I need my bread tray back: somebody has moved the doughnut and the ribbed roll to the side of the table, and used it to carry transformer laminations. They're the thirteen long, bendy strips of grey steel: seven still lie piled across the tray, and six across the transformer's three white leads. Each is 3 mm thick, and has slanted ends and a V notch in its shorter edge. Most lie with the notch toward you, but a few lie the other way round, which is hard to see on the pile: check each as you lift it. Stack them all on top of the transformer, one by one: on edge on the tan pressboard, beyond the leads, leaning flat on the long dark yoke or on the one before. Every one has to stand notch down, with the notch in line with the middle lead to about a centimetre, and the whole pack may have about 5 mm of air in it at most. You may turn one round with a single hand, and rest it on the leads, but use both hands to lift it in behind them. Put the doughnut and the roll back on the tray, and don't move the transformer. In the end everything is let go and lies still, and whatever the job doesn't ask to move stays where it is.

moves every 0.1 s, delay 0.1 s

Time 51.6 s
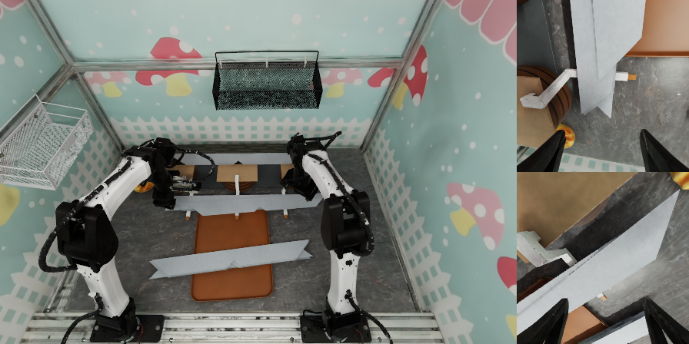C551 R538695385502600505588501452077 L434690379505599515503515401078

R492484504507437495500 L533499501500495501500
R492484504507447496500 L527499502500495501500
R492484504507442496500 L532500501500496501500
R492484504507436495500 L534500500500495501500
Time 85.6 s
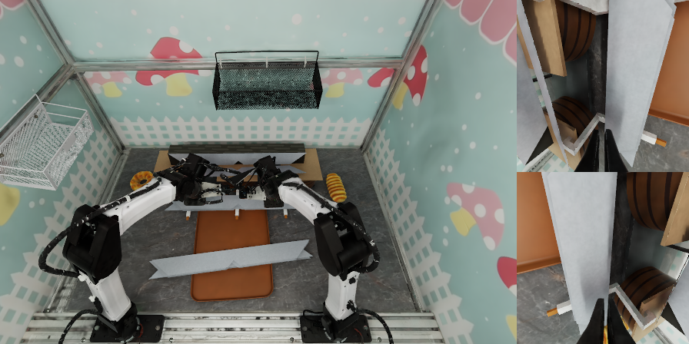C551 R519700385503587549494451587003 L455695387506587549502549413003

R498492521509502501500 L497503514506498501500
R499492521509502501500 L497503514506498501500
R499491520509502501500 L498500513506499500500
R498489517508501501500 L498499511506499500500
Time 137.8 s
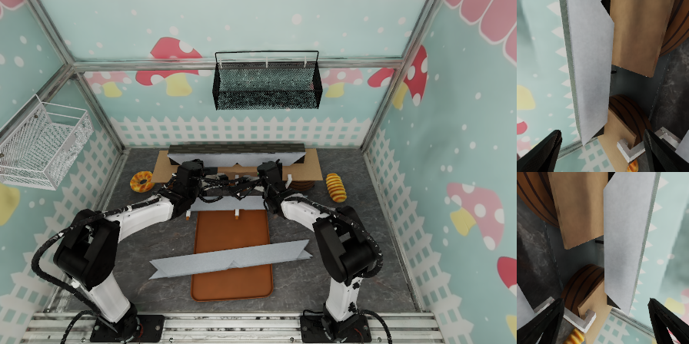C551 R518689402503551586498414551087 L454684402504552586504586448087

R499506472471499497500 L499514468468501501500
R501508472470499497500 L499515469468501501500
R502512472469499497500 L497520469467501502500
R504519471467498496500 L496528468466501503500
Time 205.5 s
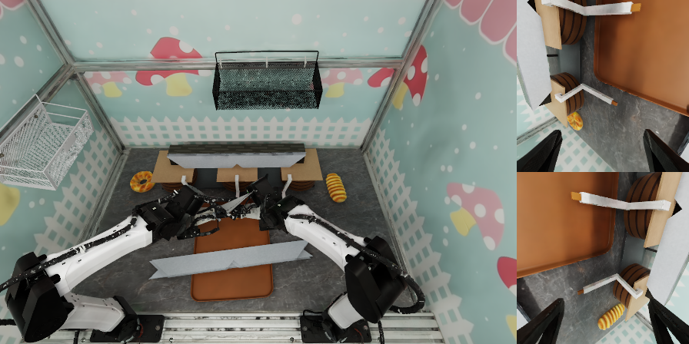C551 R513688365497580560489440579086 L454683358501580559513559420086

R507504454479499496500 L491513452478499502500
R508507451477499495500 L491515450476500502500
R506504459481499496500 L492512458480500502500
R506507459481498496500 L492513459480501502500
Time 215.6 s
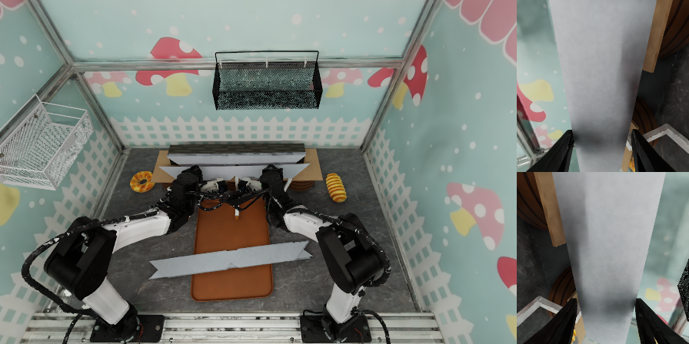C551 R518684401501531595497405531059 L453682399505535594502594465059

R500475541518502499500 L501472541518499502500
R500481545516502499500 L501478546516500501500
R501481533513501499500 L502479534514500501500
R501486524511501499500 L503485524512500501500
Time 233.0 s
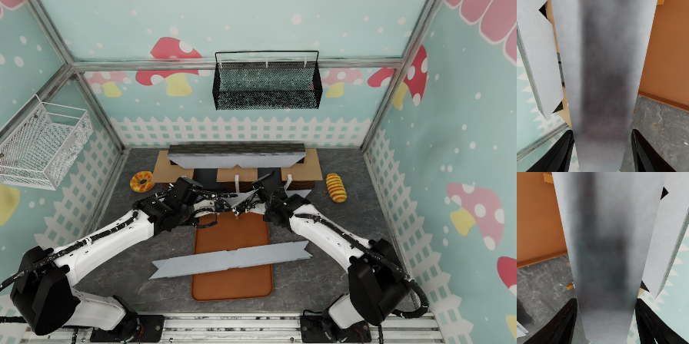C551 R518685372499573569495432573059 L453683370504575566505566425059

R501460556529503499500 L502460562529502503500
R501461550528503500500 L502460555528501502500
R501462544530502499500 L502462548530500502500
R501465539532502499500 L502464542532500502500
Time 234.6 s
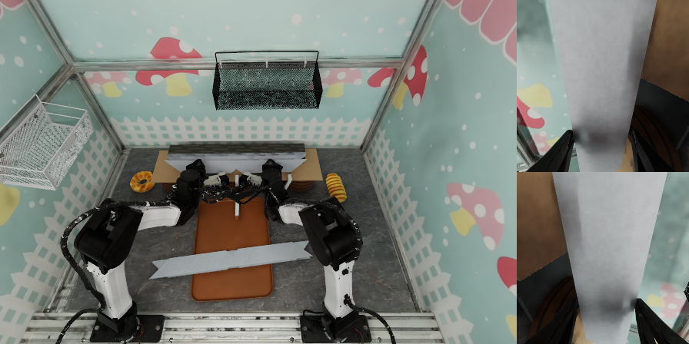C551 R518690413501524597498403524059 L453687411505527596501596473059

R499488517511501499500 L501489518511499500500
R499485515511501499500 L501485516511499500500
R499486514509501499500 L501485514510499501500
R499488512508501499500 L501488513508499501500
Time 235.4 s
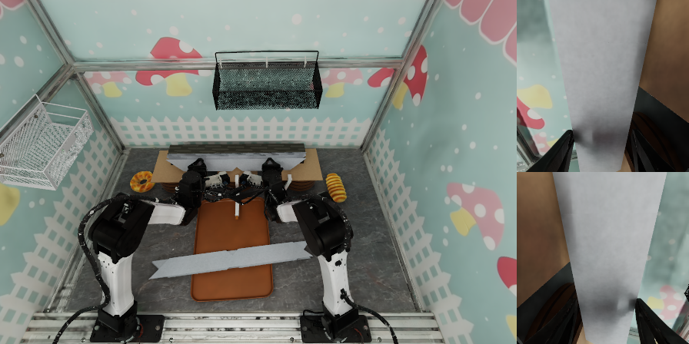C551 R518693418501518598498402518059 L453691416504521598502598479059

R500498509504501499500 L501497510504499500500
R500498507503501499500 L501497508503500500500
R500498505 L501497506
R501498505 L501497506
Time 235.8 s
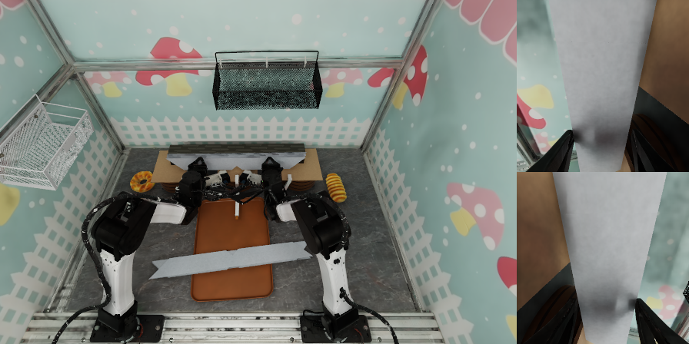C551 R518693420502516599498401517059 L453691417504519598501598481059

R501498505 L501497506
R500498505 L501497505
R500498504 L501497504
R500498502 L501497502
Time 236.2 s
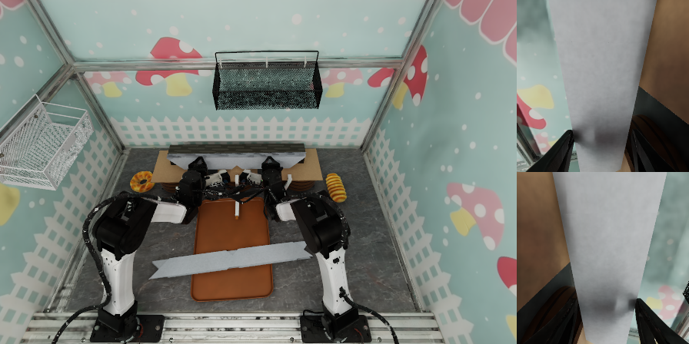C551 R518693421502516599498401516059 L453691418504519598501598481059

L501497502
L501497501
L501497501
L501497501
L501498501
L501497501
L501498501
L501498500
L501498500
L501498500
L501498500
L501498500
L501498500
L501498500
L501498500
L501498500
L501498500
L501498500
R500499500500500500528 L500498500501500500528
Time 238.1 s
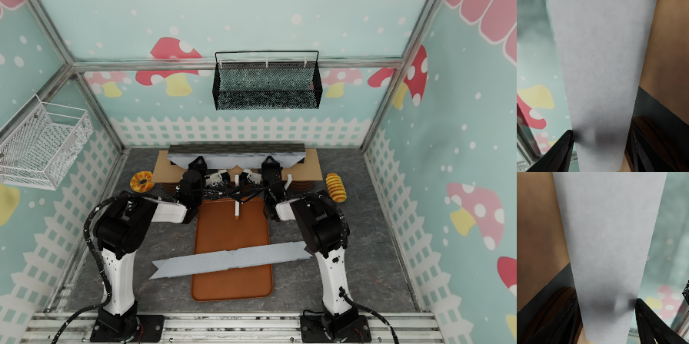C551 R518693421502515599498401515059 L453691419504518598501598482059

R500499500500500500528 L500498501501500500528
R500498500501500503517 L499499500501499499517
R500495500501501506500
R500495500501501507500 L498499499
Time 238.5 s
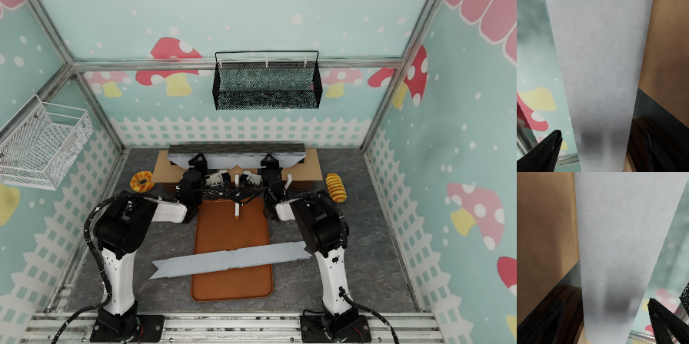C551 R518694421502516599491402516086 L453690419505518598499598482086

R500495500501501507500 L498499500
R500495500501501506500 L498499500
R500495500501500504500 L498499500
R500495496 L498499495
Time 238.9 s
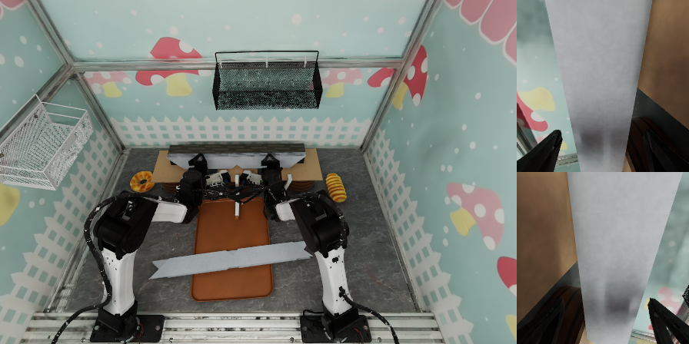C551 R518694421502516599495401516086 L453691419505518598500598482086

R500496491 L499499491
R500495482 L499499481499499500500
R502492474500500500500 L498498473
R501478466494500500500 L501486464491500500500
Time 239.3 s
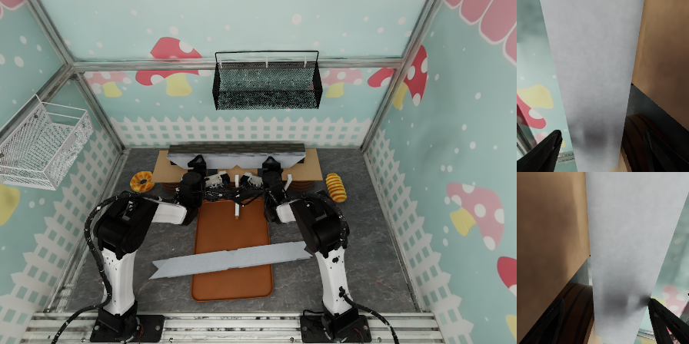C551 R520698417503520598495402520086 L452695416503521598499598479086

R498466462488500501500 L502469461487500498500
R498469458483500501500 L501465456482499497500
R501485454477500500500 L498480451478499498500
R503510463478500497500 L496506459478499502500
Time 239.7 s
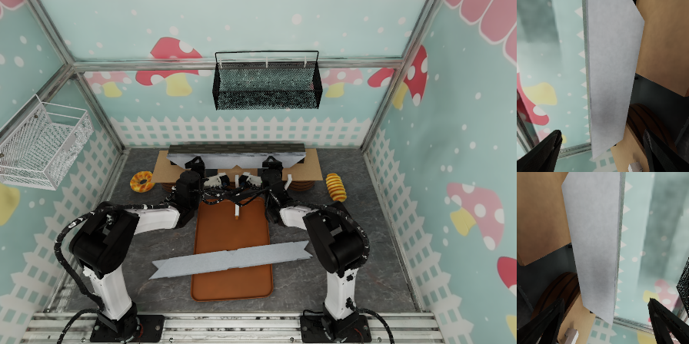C551 R518684408501525597500403525086 L454682407505527596504596473086

R503525462476499495500 L494524456475498504500
R501526460476498494500 L492527451475497504500
R499517458479497495500 L492517448477496503500
R497508456481495497500 L491508445480495501500
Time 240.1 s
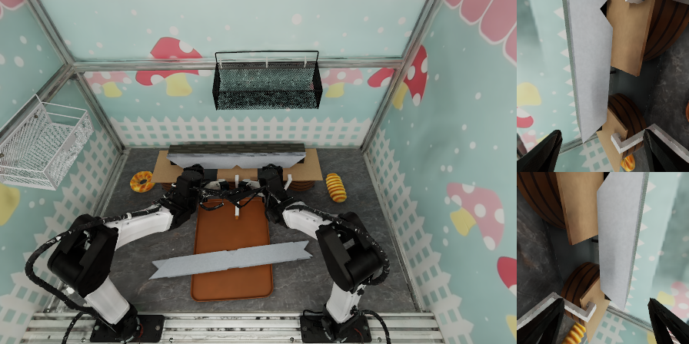C551 R518687397502544590497410544086 L455684396504546589503589454086

R496507456481494498500 L489509443480494501500
R495509455480494497500 L488512443479494502500
R494510454480494497500 L487512441479494502500
R494508454480493497500 L486510441479493502500
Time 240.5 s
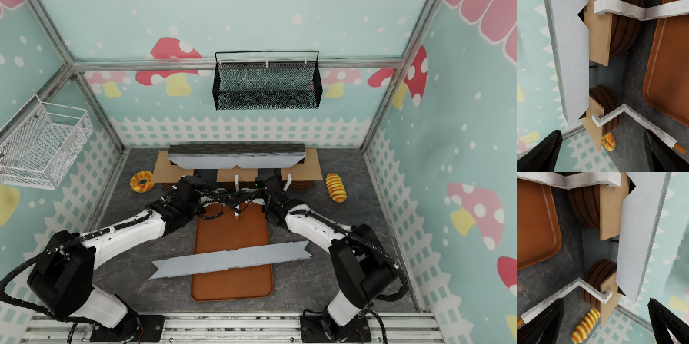C551 R517688385500558582495418558086 L455684382503559581507580441086

R495505455481493498500 L487507442480493502500
R496504454480494497500 L487504442480494502500
R497504452479495497500 L487503442479495501500
R498505454479496497500 L486503446480495501500
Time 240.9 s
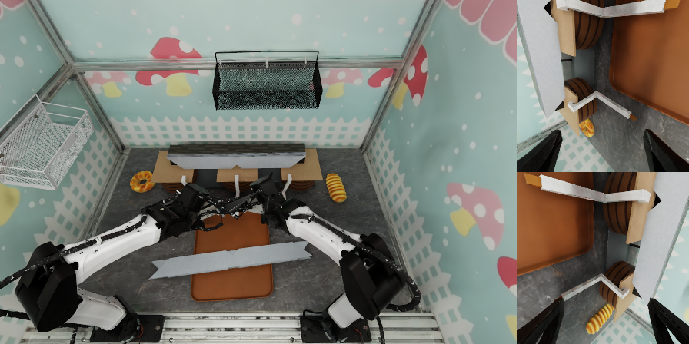C551 R515688374497570571491429570086 L455686367500572569510569428086

R501508451477497496500 L488505444478497501500
R504509448475498496500 L489508441476498500500
R504508455479498496500 L490507450479499501500
R506510452478498496500 L490508448477499500500
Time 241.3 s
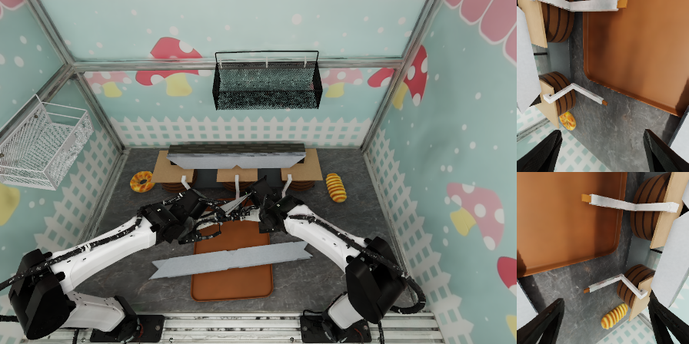C551 R513689362497582557489443581086 L454687355500583556514555418086

R507512449476498495500 L490509446476500500500
R506510457480498496500 L491507454480501500500
R505510457479498496500 L491508454480501500500
R506512459479498496500 L491508457480501500500
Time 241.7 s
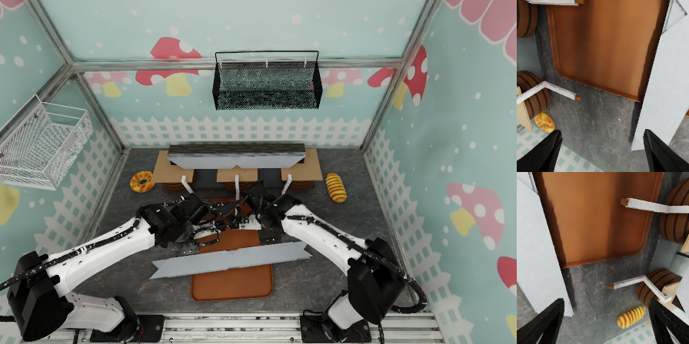C551 R514691352499590543488457589086 L454690345501592540516540410086

R506512459479498496500 L491508457480501500500
R505512466483498496500 L491505464484501501500
R506513469484498495500 L491505467485501501500
R505512471485498495500 L491505470486502502500
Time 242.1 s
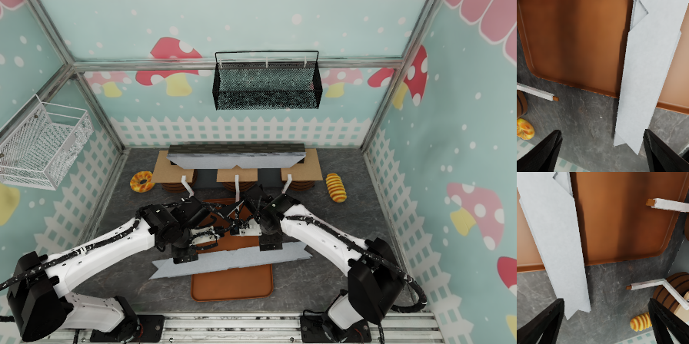C551 R514693345500595532488468594086 L454692338504596528517527405086

R505511472485497496500 L491505471487502502500
R505510474486497496500 L490505472487502503500
R505508475487497496500 L490506473488501503500
R505508476487497496500 L489506474488501503500
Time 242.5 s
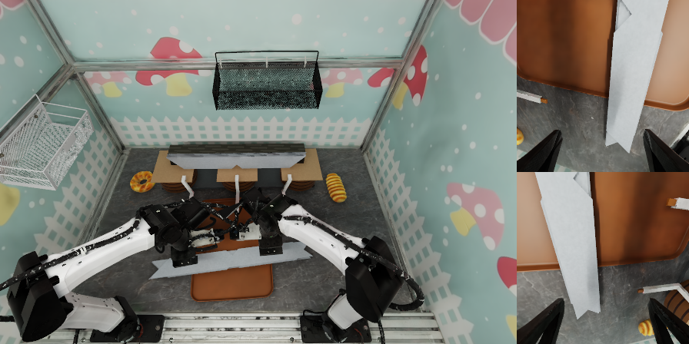C551 R514694341501597525488475596086 L455693334506597522517521404086

R505508476487497496500 L489507474488502504500
R505508477487497496500 L488507474488502504500
R505507479489497496500 L488507476489502505500
R505505481490497497500 L487507477490502505500
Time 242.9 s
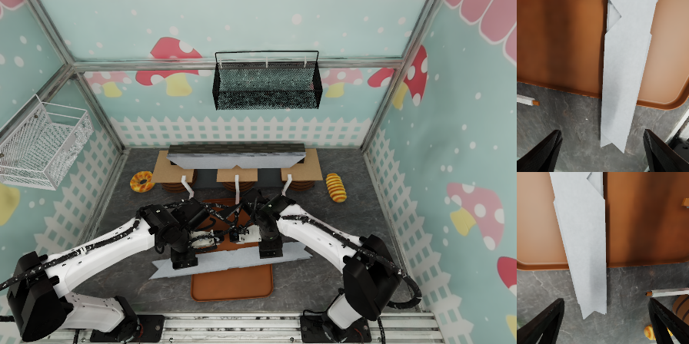C551 R514696338501598519487481597086 L455694332508598518518516403086

R505503483492498497500 L487506479491502505500
R505503484492498497500 L486506480491502506500
R506503485492498497500 L486506480491502506500
R506503485493497497500 L486506481492502506500
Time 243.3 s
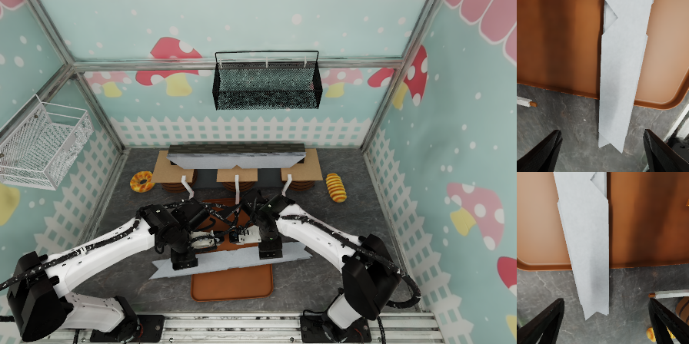C551 R514696337501598518488482598086 L455694332508598516518515403086

R505503487494497497500 L487506483493501505500
R504502490495497497500 L489505486494501505500
R503502494497498498500 L493502490496501503500
R502501497 L497500495
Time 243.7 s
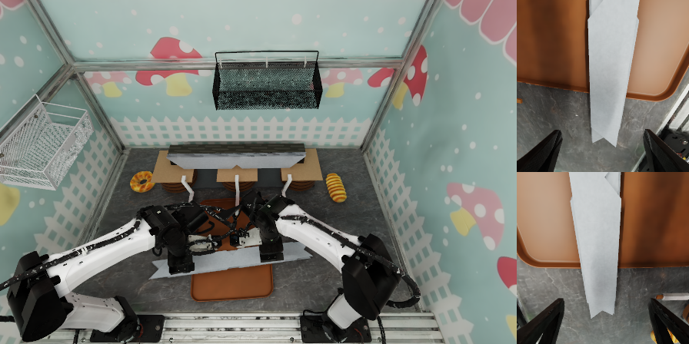C551 R515696334503599513486487598086 L452695328504599510517510402086

L499499498
hold
hold
hold
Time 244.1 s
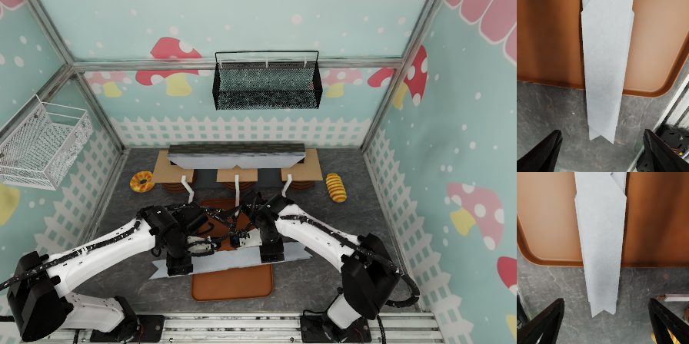C551 R515697334503599512485489598086 L452695327503600509516508402086

hold
R489500499502500500491 L488498509501501500491
R477501498504500500491 L475497516502502500491
R470501499505500501495 L466496522502502500495
R467501502506502501500 L462495524503504500500
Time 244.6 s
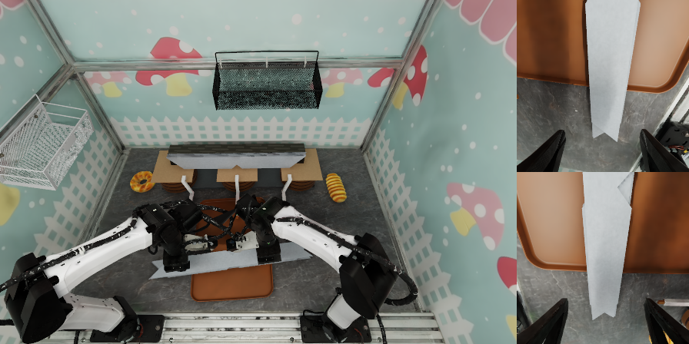C551 R511697331503599512481489598078 L448695329503600509516508402078

R468501504506504501500 L463495524502506500500
R467501505506505501500 L465496523502507500500
R467502505505505501500 L465496523502507500500
R467503505504505501500 L466495524503508499500
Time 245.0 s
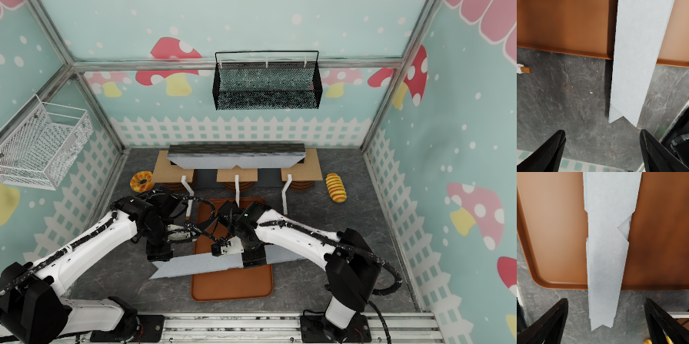C551 R501698330502599515480486597078 L435694336502600509516509402078

R468503504504505501500 L467494526504508499500
R468505503503505501500 L467492529504508499500
R468507503501505501500 L467491531505508499500
R469508503500505500500 L468491533505508498500
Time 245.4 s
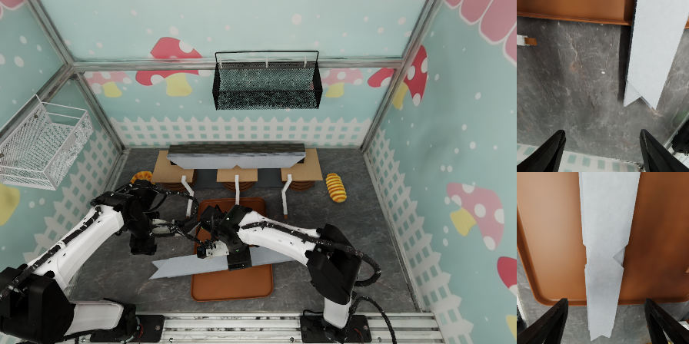C551 R488700329502599516480485597078 L421693342503599510512509401078

R471512502497504499500 L467493533504508499500
R472514500495504499500 L467493533504508499500
R474516498493504498500 L467493533504507499500
R484517497492503499500 L469493531505507499500
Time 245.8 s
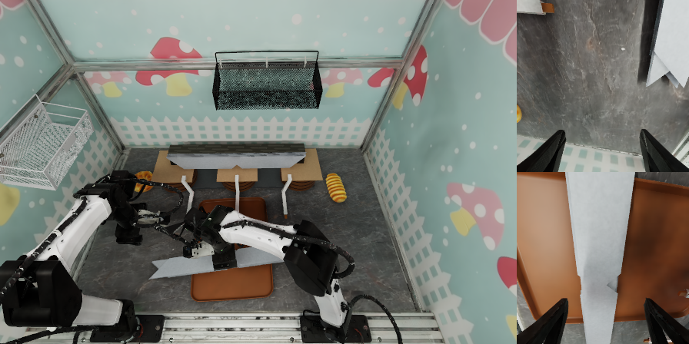C551 R479703330503599514481487597078 L411692349503599510509510401078

R494516497492503499500 L473493528504506499500
R501514498493503499500 L478494525504506499500
R501512500494503499500 L482495522504505499500
R501512501495502499500 L485496518503503499500
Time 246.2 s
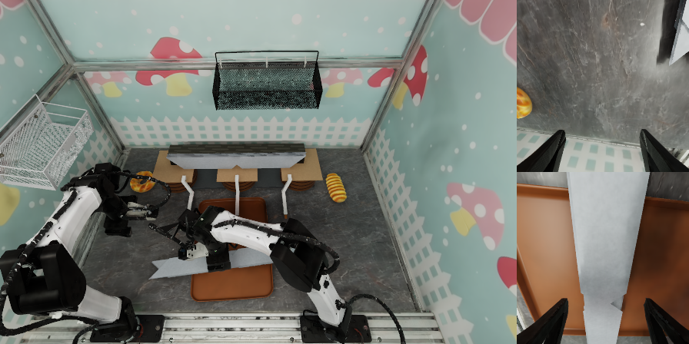C551 R476708328504600506481495598078 L401691355504599512504512401078

R502510503496502499500 L487496516503502499500
R502507504497502499500 L488496515503502499500
R501508504 L492497513503501499500
R501510503 L495497511
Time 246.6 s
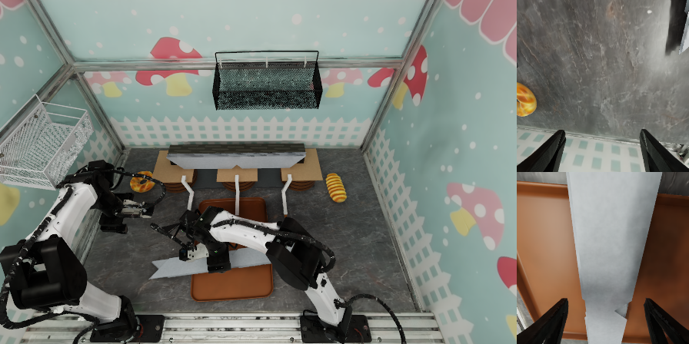C551 R476710328505600503482498598078 L399691357505599512502512401078

R501511504 L497497510
R501513504 L497497510
R502512504 L497497510
R503511503 L497497510
